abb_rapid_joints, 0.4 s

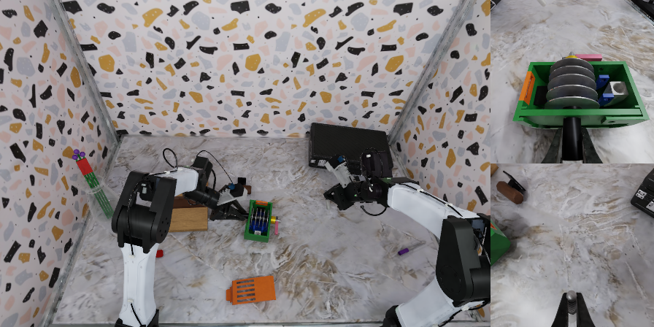R joints 6 92 58 -22 -25 -19, 388 -204 117, 48 45 -75, 56 -82 -13, 8. L joints -15 123 79 -40 59 81, 351 66 53, -16 -85 -51, -98 17 1, 18. Camera -136 88 848, 66 -4 -75, -2 -100 3
T_ROB_R: MoveAbsJ [6.0,92.1,58.3,-21.8,-24.8,-19.1], vmax, fine, tool0;
T_ROB_R: g_MoveTo 7.8;
T_ROB_L: MoveAbsJ [-14.7,123.4,79.2,-40.2,58.8,81.5], vmax, fine, tool0;
T_ROB_L: g_MoveTo 17.8;

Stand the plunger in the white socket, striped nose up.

T_ROB_R: MoveAbsJ [17.3,90.1,51.2,4.0,-37.4,-16.5], vmax, fine, tool0;
T_ROB_R: g_MoveTo 0.0;
T_ROB_L: g_MoveTo 12.9;
